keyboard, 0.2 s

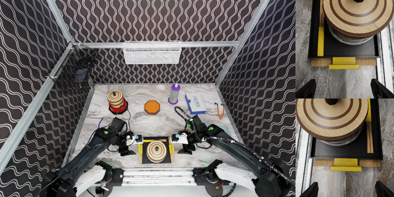R 168 773 266, -58 81 -3, -4 0 100, 78. L -88 774 261, 58 81 1, 3 -1 -100, 79. Camera 879, -1 78 62, 100 1 0

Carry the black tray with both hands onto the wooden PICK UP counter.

esc
